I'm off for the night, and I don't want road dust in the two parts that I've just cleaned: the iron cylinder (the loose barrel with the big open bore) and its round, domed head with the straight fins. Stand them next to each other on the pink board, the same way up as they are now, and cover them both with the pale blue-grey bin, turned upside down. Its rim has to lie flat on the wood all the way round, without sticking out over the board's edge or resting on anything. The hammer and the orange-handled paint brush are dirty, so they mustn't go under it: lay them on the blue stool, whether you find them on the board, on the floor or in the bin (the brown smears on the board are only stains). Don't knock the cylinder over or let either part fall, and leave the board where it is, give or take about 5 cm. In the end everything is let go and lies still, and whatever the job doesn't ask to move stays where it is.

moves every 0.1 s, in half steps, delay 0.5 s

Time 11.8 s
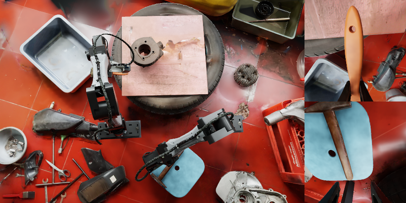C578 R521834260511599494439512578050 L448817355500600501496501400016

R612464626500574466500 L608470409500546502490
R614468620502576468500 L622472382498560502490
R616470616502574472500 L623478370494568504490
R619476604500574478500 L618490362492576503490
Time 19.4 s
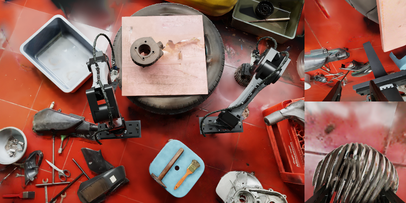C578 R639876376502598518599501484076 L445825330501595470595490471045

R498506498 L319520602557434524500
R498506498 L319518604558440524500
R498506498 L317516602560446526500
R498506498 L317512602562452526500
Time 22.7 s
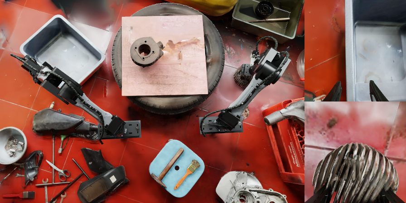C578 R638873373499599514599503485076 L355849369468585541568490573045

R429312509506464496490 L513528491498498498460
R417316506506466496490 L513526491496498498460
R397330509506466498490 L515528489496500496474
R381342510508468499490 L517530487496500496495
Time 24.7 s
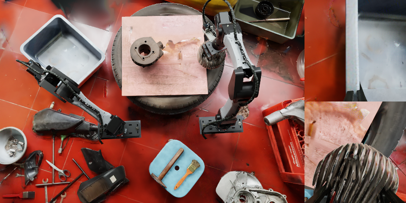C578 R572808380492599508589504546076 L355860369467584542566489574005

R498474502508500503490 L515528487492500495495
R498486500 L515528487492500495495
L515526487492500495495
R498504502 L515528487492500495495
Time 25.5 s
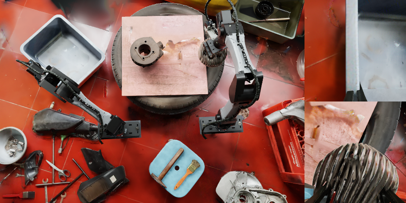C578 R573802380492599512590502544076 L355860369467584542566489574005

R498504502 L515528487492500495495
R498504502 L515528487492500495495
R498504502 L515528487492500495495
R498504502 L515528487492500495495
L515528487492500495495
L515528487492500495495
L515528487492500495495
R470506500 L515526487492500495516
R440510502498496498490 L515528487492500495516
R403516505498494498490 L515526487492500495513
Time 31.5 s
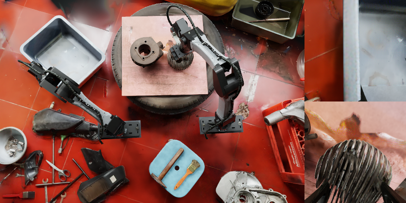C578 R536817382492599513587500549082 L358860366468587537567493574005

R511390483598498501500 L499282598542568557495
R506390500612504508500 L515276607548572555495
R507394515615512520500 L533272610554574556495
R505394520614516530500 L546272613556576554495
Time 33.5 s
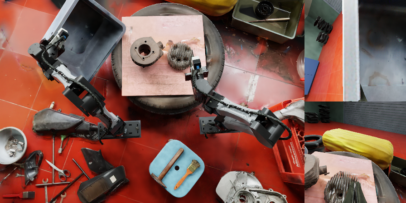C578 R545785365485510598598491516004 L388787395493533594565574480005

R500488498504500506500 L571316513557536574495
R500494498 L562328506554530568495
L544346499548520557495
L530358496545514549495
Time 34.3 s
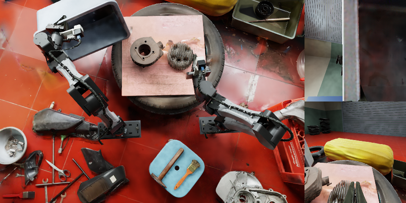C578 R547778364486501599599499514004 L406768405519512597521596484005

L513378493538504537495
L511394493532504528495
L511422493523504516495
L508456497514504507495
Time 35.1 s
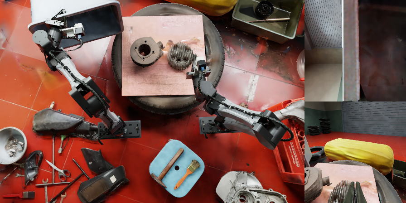C578 R547778364486501599599500514004 L409754404523501597502600498005

L492516503496496496495
L494514504
L494514504
L494514504
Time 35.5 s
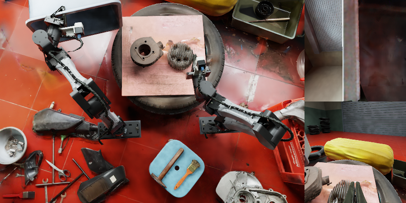C578 R547779364486501599599500514004 L410749404525497597498600504005

L494514504
L496514504
L498514502
L500514502
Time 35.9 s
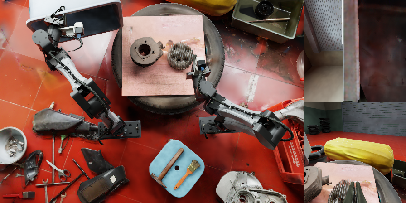C578 R547779364486501599599499514004 L410749404525497597500600503005

L500514502
L500510502
L500506502
L500506502
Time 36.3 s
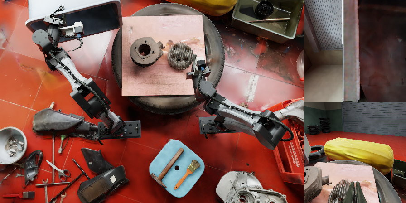C578 R547779364486501599599499514004 L410749404524497597500600503005

L524500502500504496495
L550494501501506492495
L590486498504510494495
L621466492512512499495
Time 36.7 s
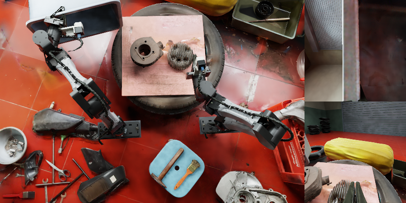C578 R547779364486501599599499514004 L410750404524497597500600503005

L646440482520514507495
L652418476529516514495
L650416472533514514495
L642428474533512512495
L636446475529508510495
L632456477528506506495
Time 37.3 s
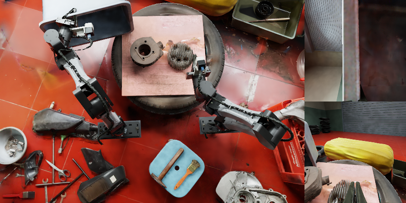C578 R547779364486501599599499514004 L423757406528501596506600497005

L630460475528506506495
L626456473532504504495
L622450472536502504495
L620444470542500503495
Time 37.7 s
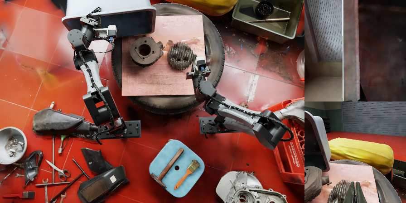C578 R547779364486501599599499514004 L450753405540495592502600504005

L618444470546498501495
L616454468546496499495
L602472475544494497495
L585492482542490495495
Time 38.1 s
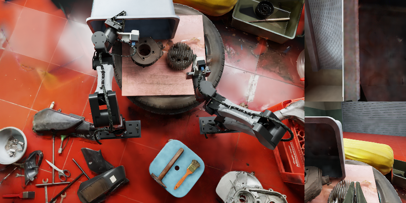C578 R547779364486501599599499514004 L475758403548495587502600505005

L541510491534486496495
L504528496526484498495
L486532499520488501495
L480538503512488503495
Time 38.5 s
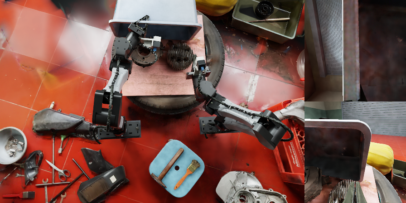C578 R547779364486501599599499514004 L499758398554487583501599515005

L483532507506490502495
L483528507500490504495
L485526509498492504495
L485526509496492504495
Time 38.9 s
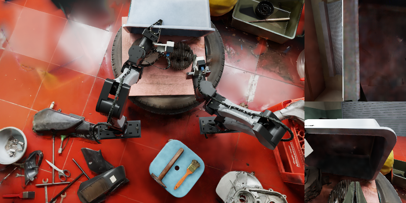C578 R547779364486501599599499514004 L511761396553474581504596528005

L485526509496492504495
L485526509496492504495
L487524511496492504495
L489524511494492504495
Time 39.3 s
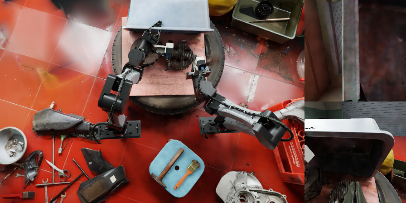C578 R547779364486501599599499514004 L510762395552469580504594534005

L489522511494494504495
L491522509492496503495
L493520508492496503495
L498520506492498503495
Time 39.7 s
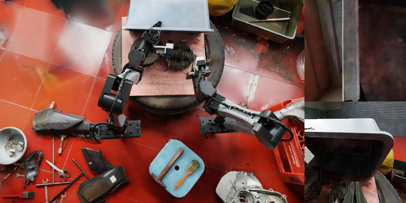C578 R547779364486501599599499514005 L510763395552468580504594535005

L502520506492498503495
L502520506492500503495
L502518506492500503495
L502518506492500503495
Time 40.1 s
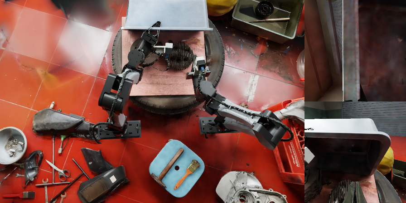C578 R547779364486501599599499514005 L508763395550468580503593536005

L502518504492500503495
L502518506492500503495
L502518504494500504495
L502518504494500504495
L502516504494500502495
L500516504494500502495
L500514504
L500514504
L502514504
L502514504
L500512504
L500514504
L502512504
L500512504
L502512502
L502512502
L502518506
L503522510
L503526510
L505530510
L504534504494500502514
L504538498492500501500
L505540486490500501500
L506532476490502497491
L504534468488502497492
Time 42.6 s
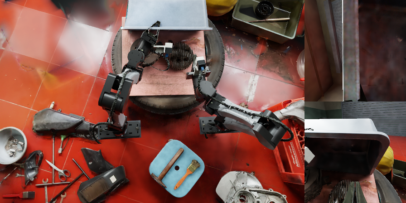C578 R547779364486501599599499514005 L508763395550468580502593536005

L504536464484502497500
L505540462482502497500
L505536462482502495500
L504532464482502495504
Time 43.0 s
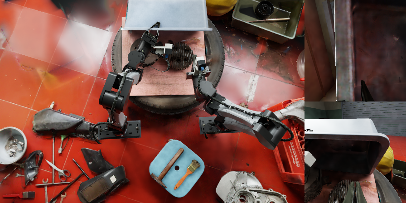C578 R547779364486501599599499514005 L508765395550468581499593537017

L504530464484502493500
L506522468486504493500
L510508469491506491500
L510502475493508491500
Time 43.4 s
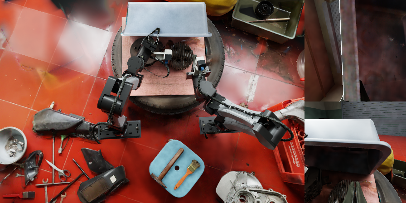C578 R547779364486501599599499514005 L508767389550470581498593536011

L511498479495506492500
L511494483497506492500
L509492485499506492500
L509492487499506492500
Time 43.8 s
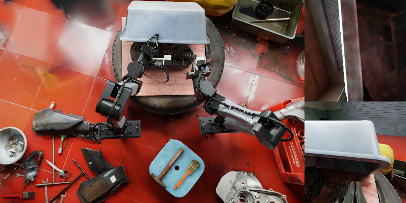C578 R547779364486501599599499514005 L507772384548475584497595530017

L509492487499506492500
L509492487501506492500
L509492487501506492500
L509492489501506492500
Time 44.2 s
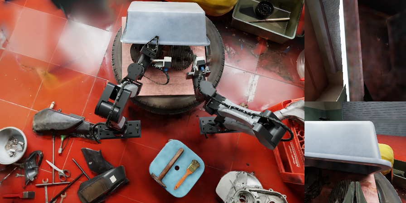C578 R547779364486501599599499514005 L507773383548477585497596528018

L509490493500504494500
L506490494502504494500
L504488496
L502488498
L502488498
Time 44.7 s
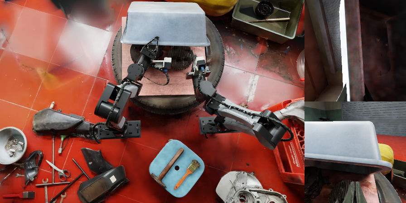C578 R547779364486501599599499514005 L507773382549478584498596527018

L502488498
L502490498
L502492498
L502492498
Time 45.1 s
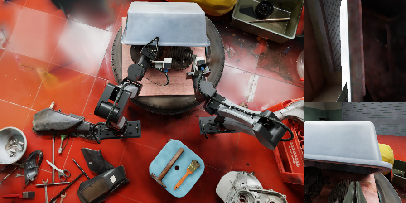C578 R547779364486501599599499514005 L507773382549478584500597526018

L502492498
L502492498
L502492498
L502492498
L502492498
L502492498
L502492498
L502492498
R483502517500504500500 L502492498
R465504536500510500500 L502492498
R464502560500508500500 L502492498
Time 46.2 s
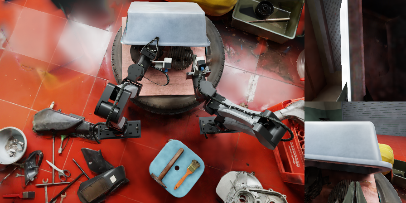C578 R547779364486501599599499514005 L507773382549478584500597526018

R477496573502508502500 L502494498
R496484564506504506500 L502494498
R496476558507502509500 L502494498
R490486533506496506500 L502494500
R491494517504496504500 L500494500
R493490508504496504500 L500494500
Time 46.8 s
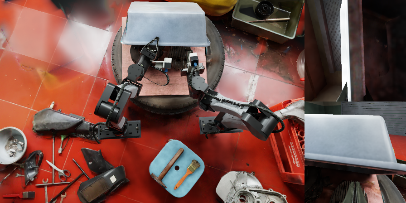C578 R541782370489505599599496511005 L507773382549478584500597526018

R495490508 L500494500
R497490508 L500494500502500500538
R498490506 L500494500502500500538
R498490506 L500494500502500502522
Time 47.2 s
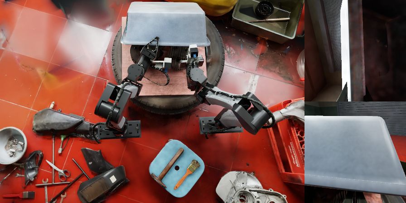C578 R542781378492503600600498508005 L507773382549477584500597526018

R498492504 L500494500
R498496502 L500494500
L498492500
L488496475498498502500
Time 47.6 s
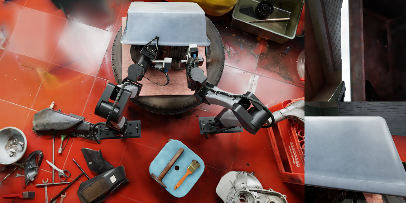C578 R541780378491502600600499509005 L507773382549477584502597525044

L477502450492498501500
L464510417486498501500
L457524401478498500500
R501510492 L449534418465498488500
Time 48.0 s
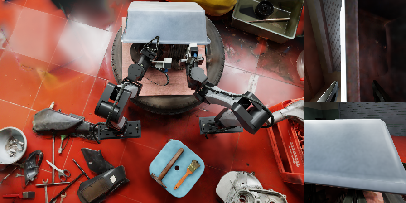C578 R541779379490501600600500510005 L507774382549478584501597524055

R501516484498504498500 L442542444451496477500
R504534468498508498500 L432550473436492462500
R507552452496510498500 L425562487425488453500
R514574441494516498500 L420568493416484440500
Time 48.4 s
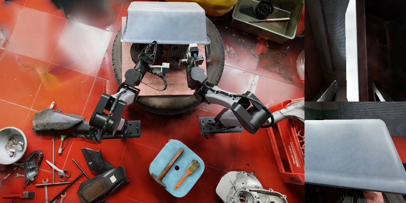C578 R541779379490501600600500510005 L504771373550479584501597523055

R520578439494520498500 L420564495415482430500
R524580440496524502500 L418548494417476422500
R528576442498526504500 L418540490420472416500
R532574446499526508500 L421538485424466413500
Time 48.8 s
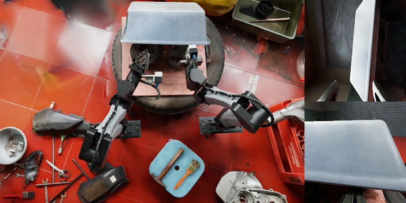C578 R539780377490500599599500510005 L495768362545483588515598512055

R531568450499528510500 L423538481428462411500
R533564456501528512500 L426536475434456409500
R531562460501528514500 L424532475440452410500
R532562466501524514500 L428526471448448412500
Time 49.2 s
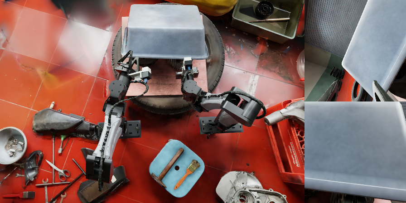C578 R538794367494505600600495507005 L480769361531500595547587485055

R530560470501520512500 L430524473454446417500
R528550478503518512500 L442526474459450427500
R525542482503514512500 L447526476466454436500
R521530483497512512500 L469524482477468456500
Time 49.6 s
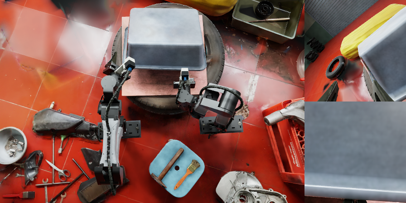C578 R538808359501508600600493500005 L466770360514520597581554477055

R521524481491512511500 L485518487486482473500
R519520479483510507500 L494512494493492485500
R524520478478508500500 L496504498496494494500
R528526474474506494500
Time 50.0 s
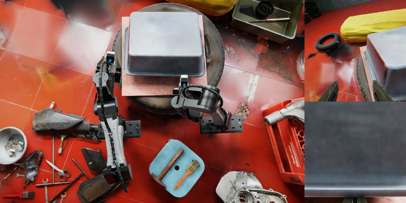C578 R539819355505511599600494495005 L455770356499537593599516495055

R532532470469504488500 L498496500
R532530466477504486500 L494496500
R535520464487504485500 L496496500
R535510460495506486500
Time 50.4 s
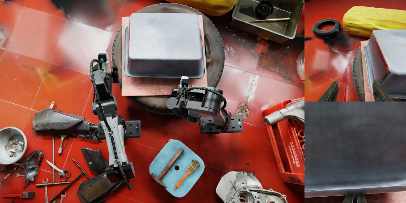C578 R538822354506517598600504493005 L452773354496545589600501504055

R535502458499506486500
R539488465503506486500
R544476475505506484500
R552460479503506480500
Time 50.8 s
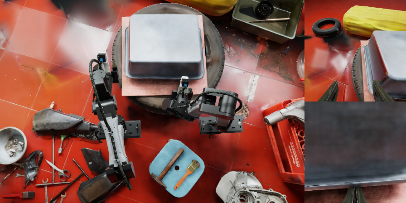C578 R537825350505530595600505493005 L452773354496545589600499505055

R550448479504504476500
R564440476485500459500
R588444476468498440500
R620446476445494428500
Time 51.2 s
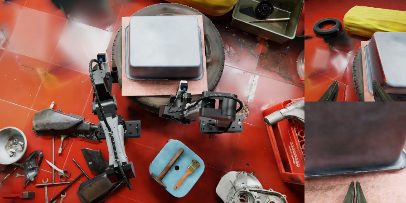C578 R536826344504534594600507493005 L452773354495545589600500505055

R640450475427490419500
R652454480425484427500
R650460478426478437500
R639462485443478458500
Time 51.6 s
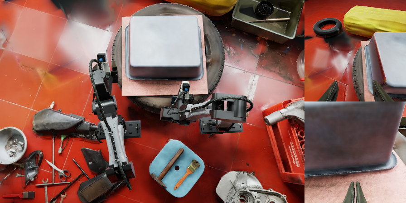C578 R538819341505537593600505493005 L452773354495545589600500505055

R625460492458480475500
R597452515486482495500
R574444535509484509500
R542440553529480514500
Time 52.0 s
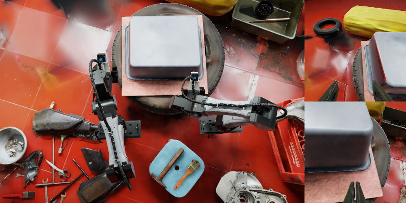C578 R552807341511561579599489494005 L452773354495545589600500505055

R519440567543476515500
R500452564544470507500
R492456560544468501500
R481470539530470498500
